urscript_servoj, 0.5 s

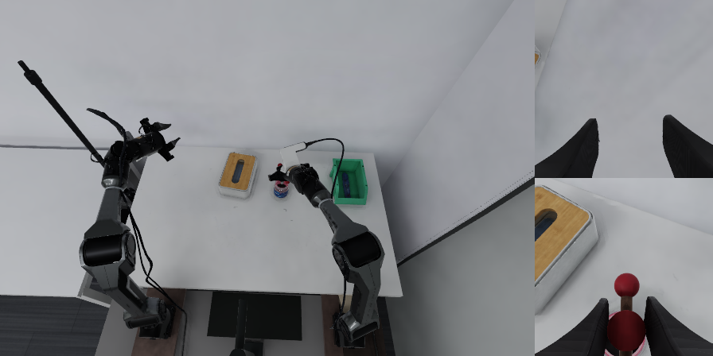R joints 25 111 -87 -2 27 2, 485 -79 159, 64 26 -73, 39 -92 1, 23. L joints 12 103 -94 -50 41 -79, 522 297 291, 81 -33 -49, 58 55 60, 44. Camera -87 -33 1006, 53 1 -85, 4 -100 2
servoj([0.4310, 1.9351, -1.5147, -0.0320, 0.4632, 0.0365]) # right
rq_move(189) # right
servoj([0.2146, 1.7926, -1.6376, -0.8653, 0.7180, -1.3845]) # left
rq_move(128) # left

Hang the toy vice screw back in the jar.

servoj([0.4328, 1.9992, -1.3966, -0.0588, 0.2599, 0.0630]) # right
rq_move(255) # right
rq_move(124) # left
